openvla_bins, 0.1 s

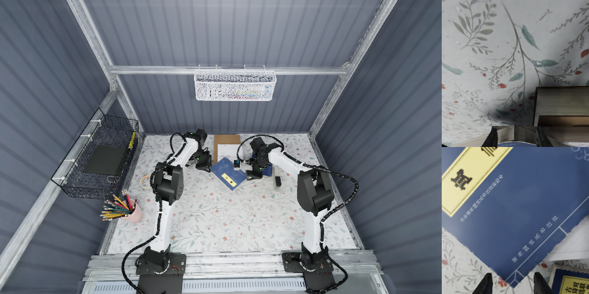R 144 152 953, -35 58 74, 9 -77 64, 34. L -63 118 987, 36 64 68, 8 -75 66, 34. Camera 913, 0 -63 -78

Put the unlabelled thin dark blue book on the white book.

129 127 126 128 128 128 143 127 127 126 128 127 128 142
